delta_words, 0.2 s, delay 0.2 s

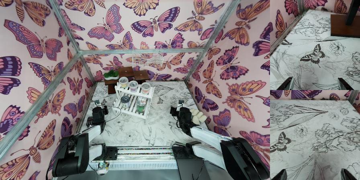R 354 696 380, 12 43 89, 99 -8 -9, 71. L -306 697 385, -29 41 87, 95 1 31, 59. Camera 803, -1 77 64, 100 1 0

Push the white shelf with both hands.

R left 48 up 2 near 51 tipnear 3 ccw 2 tipleft 2 close 11 L right 4 up 1 near 39 tipnear 5 cw 9 tipright 1 close 15
